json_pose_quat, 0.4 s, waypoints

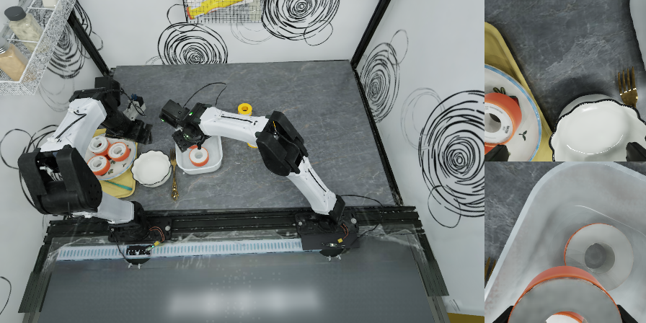R 306 143 74, 38 22 -90, 52 -86 1, 71. L 281 316 126, 18 -5 -98, -26 -97 1, 89. Camera -191 -21 841, 46 -2 -89, -4 -100 0
{"right": {"position": [0.306, 0.143, 0.074], "rotation": [0.054, -0.938, -0.263, -0.217], "gripper": 0.071}, "left": {"position": [0.281, 0.316, 0.126], "rotation": [0.015, 0.987, -0.129, 0.094], "gripper": 0.089}}

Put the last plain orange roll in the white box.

{"right": {"position": [0.305, 0.141, 0.055], "rotation": [0.053, -0.939, -0.264, -0.216], "gripper": 0.030}, "left": {"position": [0.282, 0.316, 0.126], "gripper": 0.090}}
